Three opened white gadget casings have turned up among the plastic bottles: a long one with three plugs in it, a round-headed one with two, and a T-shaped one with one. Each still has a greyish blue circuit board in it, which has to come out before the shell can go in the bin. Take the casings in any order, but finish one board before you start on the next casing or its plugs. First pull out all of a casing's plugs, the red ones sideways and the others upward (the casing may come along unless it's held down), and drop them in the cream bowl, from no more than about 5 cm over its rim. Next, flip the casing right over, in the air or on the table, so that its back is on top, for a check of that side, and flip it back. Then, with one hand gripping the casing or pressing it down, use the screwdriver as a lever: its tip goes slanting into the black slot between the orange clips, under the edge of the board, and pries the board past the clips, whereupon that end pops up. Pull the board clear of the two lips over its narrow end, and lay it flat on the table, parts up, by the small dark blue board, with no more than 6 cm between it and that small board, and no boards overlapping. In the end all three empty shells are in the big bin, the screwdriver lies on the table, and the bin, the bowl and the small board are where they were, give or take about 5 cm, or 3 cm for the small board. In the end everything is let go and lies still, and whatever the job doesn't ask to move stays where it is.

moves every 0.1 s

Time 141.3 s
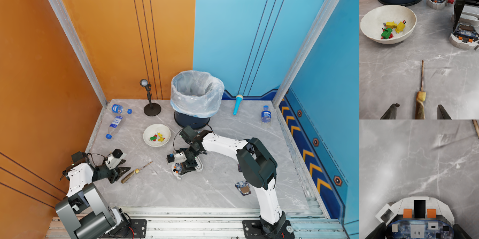C551 R497714347449584479465502594071 L440693342563556554565501424043

R500501502500500499460
R501501502
hold
hold
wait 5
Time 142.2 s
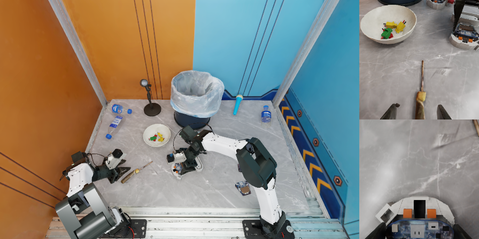C551 R497714347450584479465503594071 L440693342563556554565501424043

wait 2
R498500500501501500490
R496499499
R492497497500502499490
R488496494
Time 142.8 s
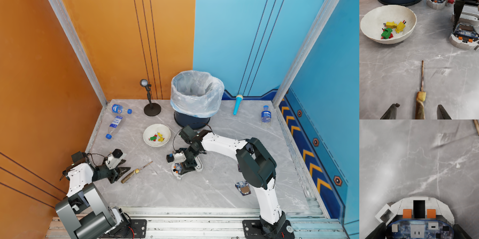C551 R497714347451584479465503594071 L440693342563556554565501424043

R487492491499501499490
R489488488498500499490
R494475489497500498490
R498462491497500498490
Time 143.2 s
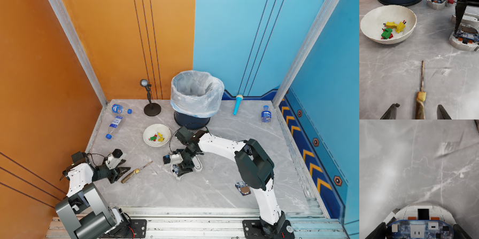C551 R494711345453585478465505593071 L440692342563556554565501424043

R504452497499502499490
R510447501501504499490
R532456505504508497490
R549460509507511497490
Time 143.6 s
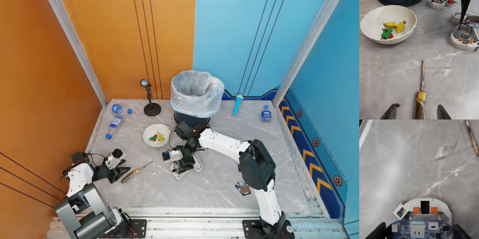C551 R497703345456587479467506594071 L440692342563556554565501424043

R571468512507515495490
R583479513506517493490
R586488511506517491490
R584493508506516491490
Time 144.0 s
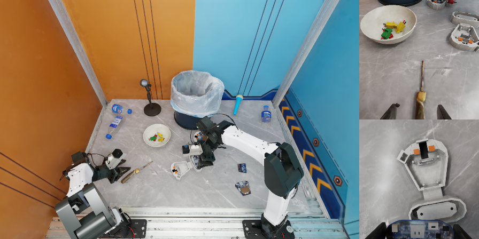C551 R523699349461592490486505599071 L440692342563556554565501424043

R577495509507513493490 L500500501499499500500
R571497512508511495490 L499501502
R556508513509507498490 L501502505496496501540
R544518512509503500490 L503504507494494502540
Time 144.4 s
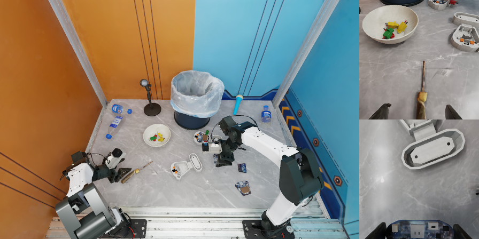C551 R546703352467595497501503600071 L440692343562556555566500425071

R532527509508500501490 L522503511492494506529
R525530509507499502490 L539504513490494509508
R517528508506499503490 L558506511489497512500
R511527506505500502490 L563507512489496514500
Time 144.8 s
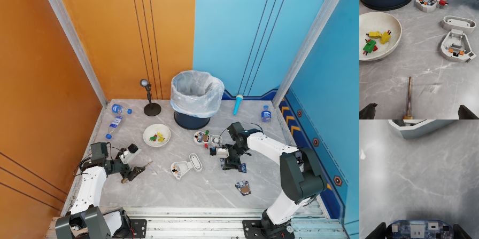C551 R554713353468595500502501600071 L458690345562563546559501420089

R505524502503500502490 L565509512490497515500
R502520499502500502490 L565509513491498516500
R501513499501500502490 L565503517494499516500
R501507499 L568497522498501515500
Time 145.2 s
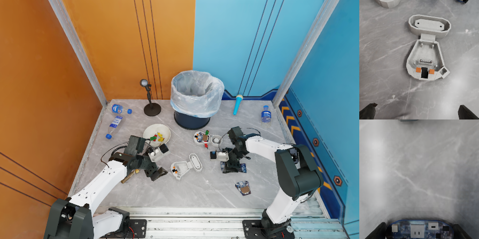C551 R555720353468595499502501600071 L485693343558577527547496412089

R501503497500500501514 L566497525502502511500
R502503494498500501513 L563500526505502508500
R504499489496500500512 L546512526506500505500
R505495485494500499500 L534520524508498502500
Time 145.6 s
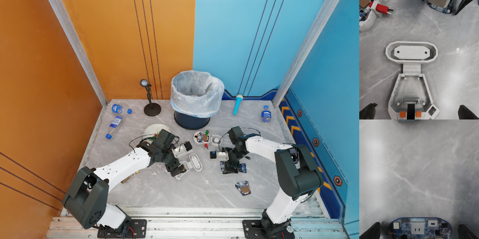C551 R555720353468595500502501600083 L505696346554582519538497408089

R505478482493500499500 L518522519507497501500
R505462480492500500500 L511519514506497502500
R498445494497501506500 L505514508504497502500
R491432508503501512500 L501512504503497503500
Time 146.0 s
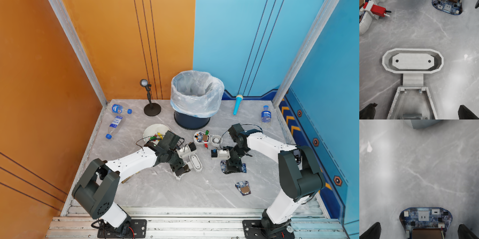C551 R556712351468595495502506600083 L508701349554582520538497408089

R485435534508504526500 L498508504503497503500
R482444553509506537500 L498507504504497503500
R486458570509509544500 L498507504504497503500
R488469581509510548500 L498507504504497503500
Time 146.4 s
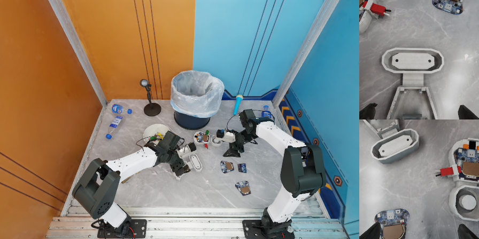C551 R554698370442581507512501599083 L508701349554582520538497408089

R491483576509509542500 L498507504504497503500
R493489568510508536500 L499506504504497503500
R492499545508505524500 L499505504503498502500
R492508527506502515500 L499503505503498501500
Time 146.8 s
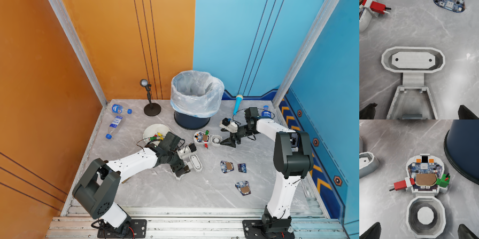C551 R554703387424563515522502598083 L508702349553582521539498408089

R493507511504500509500 L499503505503498501500
R494505501501500506500 L498504504502498502500
R495500497500500505500 L498504504502498502500
R495496496500500505500 L498504504502498502500
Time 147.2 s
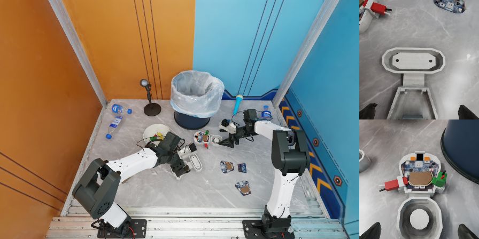C551 R554708390423561517523501597083 L508702349553582521539499408089

R496494497500500505500 L498504504502498502500
R496494497500499505500 L498503504502498502500
R496493497500499505500 L498503504502498502500
R495493497500499505500 L499503503
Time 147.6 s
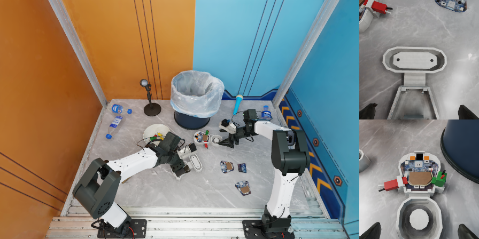C551 R554708390423561517523502597083 L508702349553582522539499408089

R495493497500499505500 L499502503
R495492497500499505500 L499502503
R496492497500499505500 L499502502
R496492497500499505500 L499502502
R495492497500499505500 L499502502
R495492497501499505500 L499502502
R495492497501499505500 L499502502
R496492497500499505500 L500502502
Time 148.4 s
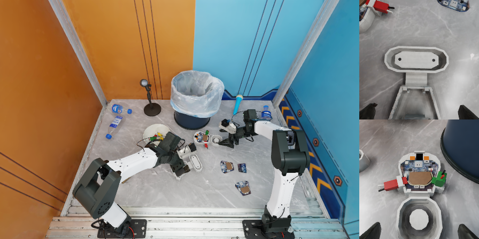C551 R553708390422561517523502597083 L508702349552582523540500408089

R496492497500499505500 L500502501
R496492496500499505500
R495492496500499505500
R495493496500499505500
R495492496500499505500
R496492497500499505500
R496492497500499505500
R495492496500499505500
R495493496500499505500
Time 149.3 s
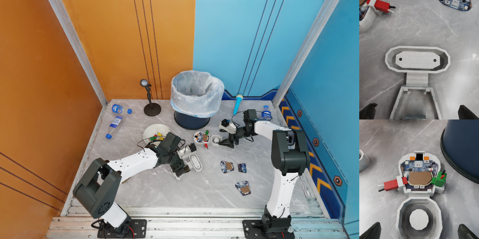C551 R553708390422561517523502597083 L508703350551582524540501409089

R495493496500499505500
R496493497500499505500
R495496500502499505500 L502502503502501498500
R494499503504500505500 L505504506504501497500
R492509504504499505500 L505514507504502497500
R491518504503500505500 L505521508504502497500
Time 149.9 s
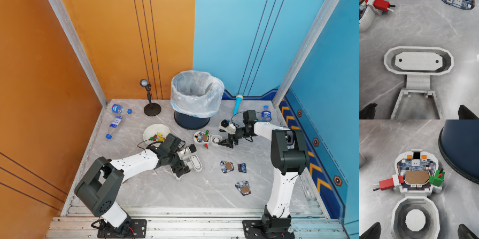C551 R553709391422560519523500597083 L508705350552582525540502409089

R491523502501499504500 L503526506503502498500
R491524499500499504500 L502526504502502498500
R491516497501499504500 L501519503502502499500
R492511496501499504500 L501514503501502499500
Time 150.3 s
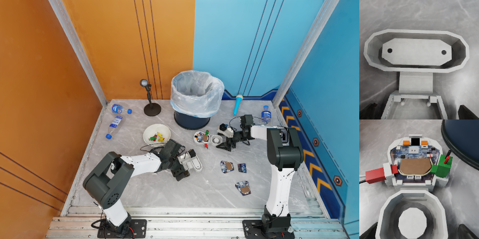C551 R552719392421559519523501597083 L508716350551583523540501408089

R494507495500499503460 L502507503501502499460
R495508494498499502460 L501505501500502499460
R496507494498499501460 L499505498499502500460
R497507494498500500460 L498505498499502500460
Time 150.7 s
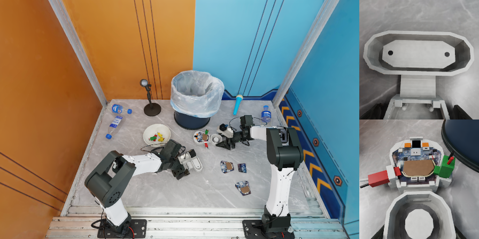C551 R552719392420557518523501597062 L509717350552582524540502408077

R497507494498500500460 L498504498499502500460
R497507494498499500460 L498505497
R497508494 L499505497
R497507494 L499505497
R497507494 L498505497
R497507494 L498505498
R497508494 L498505498
R497507494 L499505497
R497507494 L499505497
R497507494 L499505497
R497507494 L498505498
R497507494 L498505498
R497507494 L498505498
R497507494 L499505497
R497507494 L498505497
R497507494 L495501492496502502490
R497507494 L491498487493502504490
R497508493 L490481487493501505490
R497508492 L489463487493500505490
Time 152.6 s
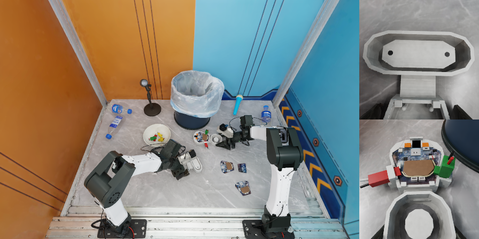C551 R551719392420557518523501597062 L507716349550584521539500408077

R499503488496499500490 L492439503499494500490
R500498484494499500490 L498418524508488494490
R502483478494499500490 L498399547518479486490
R505468474493499500490 L493390561523472481490
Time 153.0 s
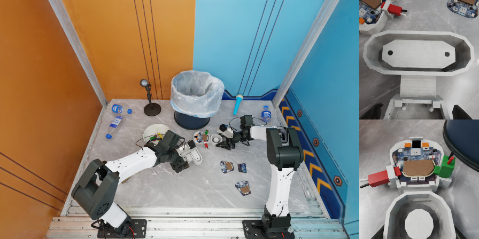C551 R552718390420558517522503597062 L507697354551580531549503413077

R507452477496502500490 L483387560525468478490
R508438486501505500490 L478384557525467477490
R498436492508512502490 L473377549527468474490
R490438495512518504490 L470368544529469472490
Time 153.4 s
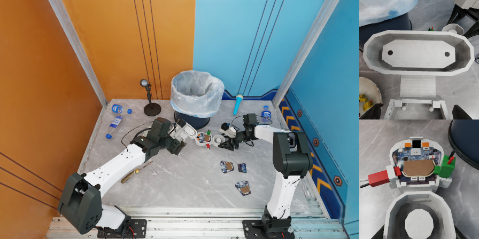C551 R553709383424562519529506596062 L500672368549563560573507432077

R477452483511523505490 L468359537532472469490
R465461478512526506490 L468352532535475468490
R460468472511527507490 L480356537540482468490
R462469473512529507490 L492360542543488469490
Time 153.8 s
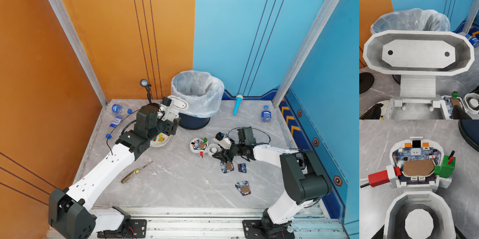C551 R543709366431565532547507588062 L493641378545533583587503451077

R465467478513530508490 L509377553543493473490
R466466480515531508490 L520392561542496476490
R462463480517527511490 L526417567536497481490
R459462480518523514490 L526432567531498483490
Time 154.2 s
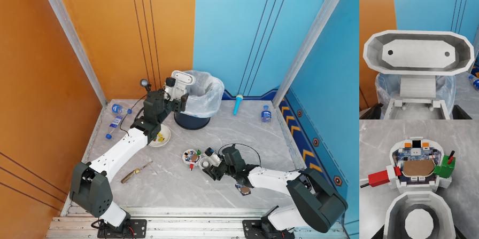C551 R532712348442569544562501579062 L503628400546505589589501454077

R462468489518515517490 L526446567525498486490
R465474498517509519490 L525455568521498489490
R476486509515506518490 L524464566514498492490
R483497513512504515490 L523471565508498495490
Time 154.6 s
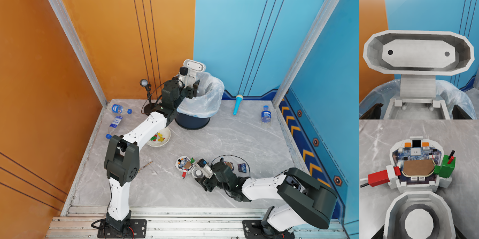C551 R523717341441563550564499576062 L516631425546496589589501454077

R494504509507503509490 L516469552504498497490
R503514501502502502490 L510467540501498499490
R512519493497502496490 L500475521
R519528487493502491490 L494482510
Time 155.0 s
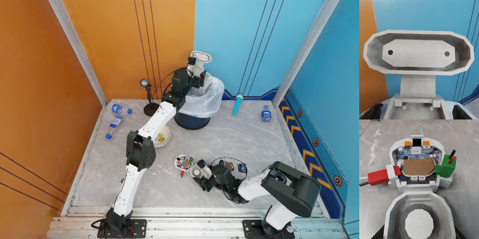C551 R522719343438558553565500576062 L524630439546497589589501454077

R524533484491502487490 L490497502499498500490
R527538481489502485490 L490502502500498500490
R527539480489502485490 L490500502
R527538481489502486490 L490491501502498498490
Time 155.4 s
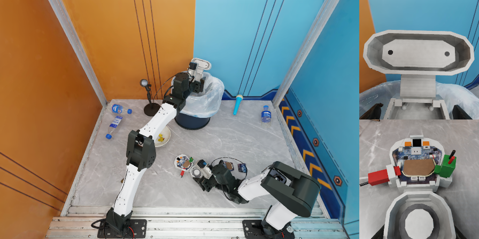C551 R522719343438558553565500576062 L524641440546507589589501454077

R527538481489501486490 L489471499506498496490
R527537481489501486490 L488462499508498495490
R527537481489501485490 L488462499509498495490
R526537480489501485490 L488461499509498495490
R527537480489501485490 L489462499509498495490
R527537481489501485490 L489462498509498495490
R527538481489501485490 L489462498508498495490
R527537481489501485490 L489462498509498495490
R527537481489501485490 L489461499509498495490
R527537481489501485490 L489461498509498495490
R527538480489501485490 L489461498509498495490
R527537481489501485490 L489461498509498495490
R527537481489501485490 L489461499509498495490
R527537481489501485490 L489461498509498495490
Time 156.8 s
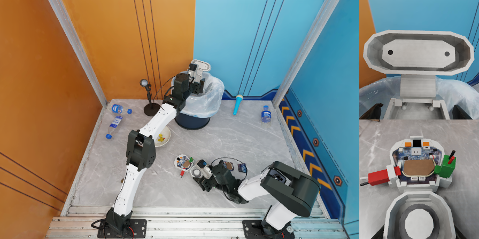C551 R522719343438558553566501576062 L524642440545508589589501454077

R527537481489501485490 L490462498508498495490
R527537481489501485490 L491462498508498495490
R527538481489501485490 L491462497509498495490
R527537481489501485490 L491462497509499495490
R527537481489501485490 L492462497509499495490
R527537481489501485490 L492462497508499495490
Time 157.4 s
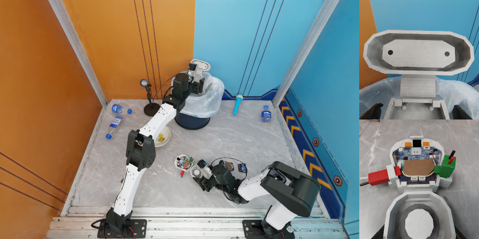C551 R522719343438558553566501575062 L523642441545508589589501455077

R527537481489501485490 L492463497508498495490
R527537481489501485490 L492463497508499495490
R527537481489501485490 L492463497508499496490
R527537481489501485490 L492463497508499496490
R527537481489501485490 L492463497508498496490
R527537481489501485490 L492463497508498496517
R527537481489501485490 L492463497508499496517
R527537481489501485490 L492463497508499496515
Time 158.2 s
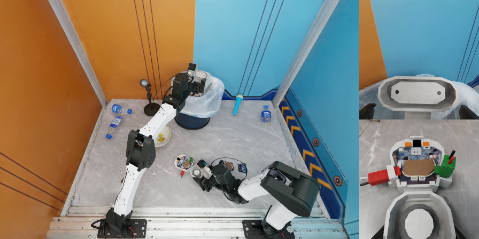C551 R522719343438558553566501575062 L523642441545507589589501455092

R527537481489501485490 L492464497508499496500
R527537481489501485490 L492465497507499496500
R527537481489501485490 L492466497507499496500
R527537481489501485490 L492466497507498496500
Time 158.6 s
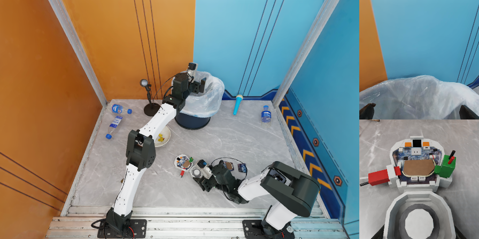C551 R522719343438558553566501575062 L523641441545506589589501455092

R527537481489501485490 L492466497507499496500
R527537481489501485490 L489465492506499497500
R527537481489501485490 L487464488506499497500
R527537481489501485490 L478462470503499498500
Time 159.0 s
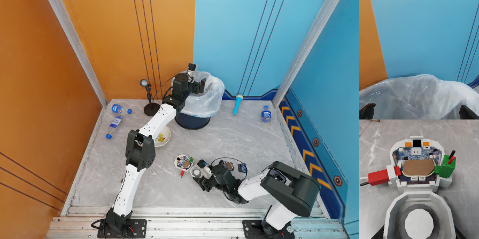C551 R522719343438558553566501575062 L523642440545508589589501455092

R527537481489501485490 L470456454500498500500
R527537481489501485490 L461451436497498501500
R527537481489501485490 L457446428495498502500
R527537481489501485490 L454472420485499508500
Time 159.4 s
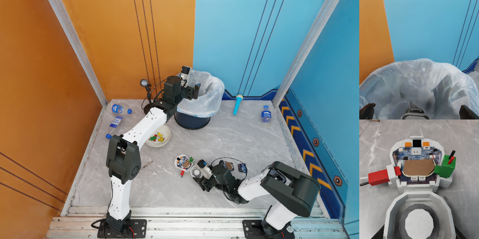C551 R522719343438558553566501575062 L513635421545516588589501455092

R527537481489501485490 L454503418474499513500
R527537481489501485490 L452537414462498519500
R527537481489501485490 L449560410453497522500
R527537481489501485490 L451564411450492519460
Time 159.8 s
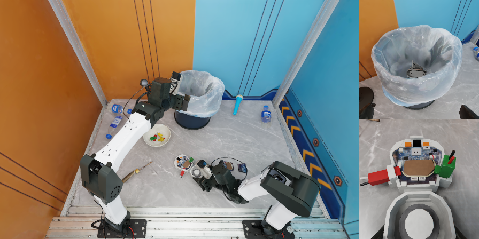C551 R522719343438558553566501575062 L500638398539547579589500455084

R527537481489501485490 L453560412451488515460
R527537481489501485490 L470555424453478507465
R527537481489501485490 L486549435455470500486
R527537481489501485490 L508547445456464496493
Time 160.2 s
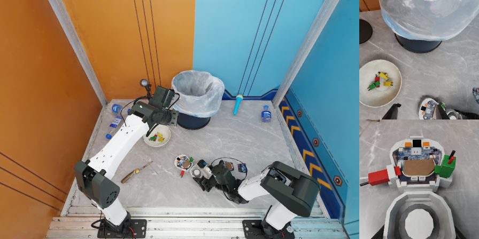C551 R522719343438558553566501575062 L494654379524580556596489474041

R527537481489501485490 L519554454454461495500
R527537481489501485490 L523562457452459496500
R527537481489501485490 L524563456450460496500
R527537481489501485490 L526557456451461495500
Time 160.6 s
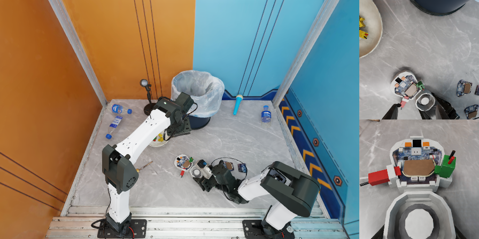C551 R522719343438558553566501575062 L505673371515596523597481516041

R527537481489501485490 L528552458453462494500
R527537481489501485490 L525551463457467496500
R527537481489501485490 L523550467462472498500
R527537481489501485490 L515544474471482501500
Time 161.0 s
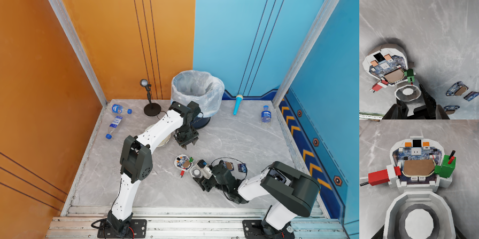C551 R522719343438558553566501575062 L512693366518598492586488550041

R527537481489501485490 L509539479480490503500
R527537481489501485490 L502529482487496505500
R527537481489501485490 L498525482489499506500
R527537481489501485490 L495519482490500507500
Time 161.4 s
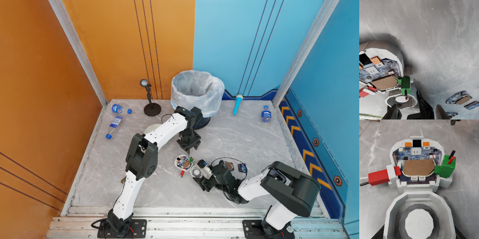C551 R522719343438558553566501575062 L515701365518597485583492555041

R527537481489501485490 L493514482490500506500
R527537481489501485490 L492509481490499506500
R527537481489501485490 L491506481491499506500
R527537481489501485490 L491505482491499505500
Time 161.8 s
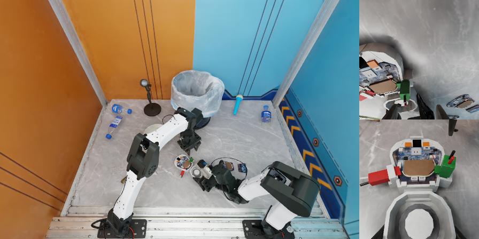C551 R522719343438558553566501575062 L515703365518597484583494555041

R527537481489501485490 L491505482491500505500
R527537481489501485490 L492505482491500505500
R527537481489501485490 L492504482492500505500
R527537481489501485490 L492504482492500505500
R527537481489501485490 L491504482491500505500
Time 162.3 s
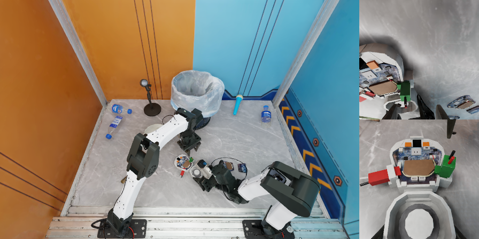C551 R522719343438558553566501575062 L515704365518597484583494555041

R527537481489501485490 L492503483492500505500
R527537481489501485490 L492502483492500505500
R527537481489501485490 L492502483492500505500
R527537481489501485490 L492502483492500505500
R527537481489501485490 L492503483492500505500
R527537481489501485490 L492502483492500505500
R527537481489501485490 L492502483492500505500
R527537481489501485490 L492502483492500505500
R527537481489501485490 L492502484492500505500
R527537481489501485490 L492502484492500505500
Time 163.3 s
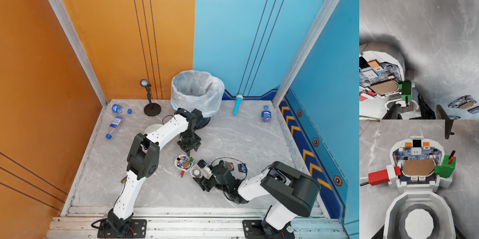C551 R522719343438558553566501575062 L515704364517597483583495555041

R527537481489501485490 L492502485492500505500
R527537481489501485490 L493502485493500505500
R527537481489501485490 L493502485493500504500
R527537481489501485490 L493501486493500504500
R527537481489501485490 L493502486493500504500
R527537481489501485490 L493501486493500504500
R527537481489501485490 L493501486493500504500
R527537481489501485490 L493500486493500504500
R527537481489501485490 L492498485493500505500
R527537481489501485490 L493498486493500505500
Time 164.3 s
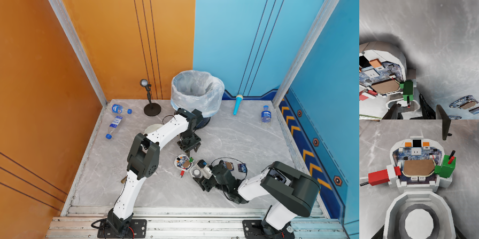C551 R522719343438558553566501575062 L515704363516597482583496555041

R527537481489501485490 L494497487493501504500
R527537481489501485490 L495497488494500504500
R527537481489501485490 L495497488494500504500
R527537481489501485490 L494498488494500504500
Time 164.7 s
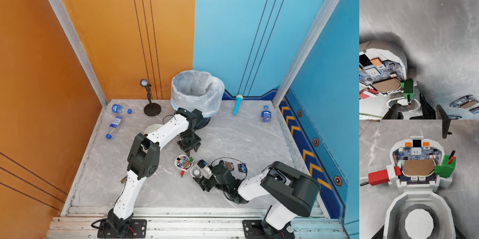C551 R522719343438558553566501575062 L515703363516597482583496555041

R527537481489501485490 L494498488494500504500
R527537481489501485490 L494499488494500504500
R527537481489501485490 L494499488494500504500
R527537481489501485490 L494499488494500504500
R527537481489501485490 L494499488494500504500
R527537481489501485490 L494499488494500504500
R527537481489501485490 L495499489495500503500
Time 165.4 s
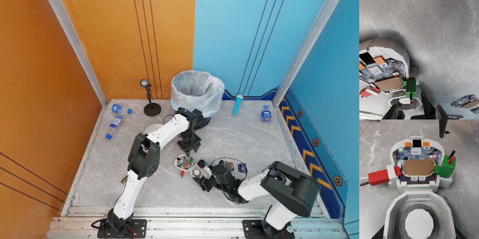C551 R522719343438558553566501575062 L515703362515597480584499555041

R527537481489501485490 L496499491496500503500
R527537481489501485490 L497499493497500502500
R527537481489501485490 L498499495
R527537481489501485490 L498500497
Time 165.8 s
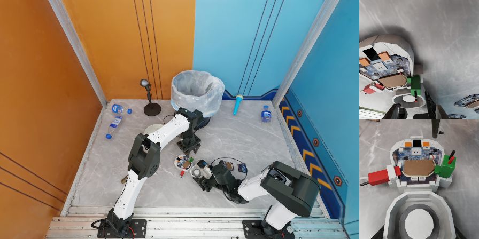C551 R522719343438558553566501575062 L514703361513597478584501555041

R527537481489501485490 L498500497
R527537481489501485490 L498500498
R527537481489501485490 L498500497
R527537481489501485490 L498500497
R527537481489501485490 L498500497
R527537481489501485490 L498500498
R527537481489501485490 L498500497
R527537481489501485490 L498500498
R527537481489501485490 L499500498
R527537481489501485490 L499500498
R527537481489501485490 L499500498
R527537481489501485490 L499500498
R527537481489501485490 L499500498
R527537481489501485490 L501503500500500499500
R527537481489501485490 L504506502501499499500
R527537481489501485490 L505513502
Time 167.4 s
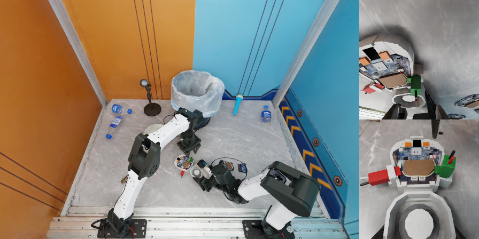C551 R522719343438558553566501575062 L514703361514597478584500555041

R527537481489501485490 L506520500501499499500
R527537481489501485490 L504524497
R527537481489501485490 L502525495499500500500
R527537481489501485490 L501518496499500500460
